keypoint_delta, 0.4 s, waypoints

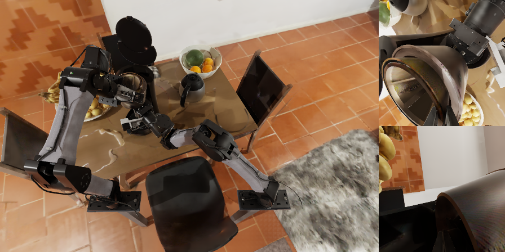R -233 697 563, -68 -33 66, 23 -94 -24, 0. L -241 588 506, 14 84 52, -24 54 -80, 11. Camera 885, 1 85 53, 100 -2 0

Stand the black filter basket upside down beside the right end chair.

R546496457495543507492532511 L495450484508483526502492506
